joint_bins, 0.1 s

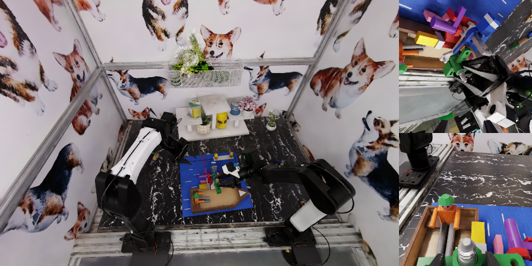R joints 27 92 36 14 -64 -40, 211 -17 121, -16 95 -28, 99 17 0, 32. L joints -18 94 91 -80 40 -59, 261 105 238, -10 -64 -76, 64 -63 44, 31. Camera -145 74 863, 66 -1 -75, -3 -100 -2

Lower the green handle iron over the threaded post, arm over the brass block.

125 126 129 122 125 123 105 132 135 134 127 122 135 84
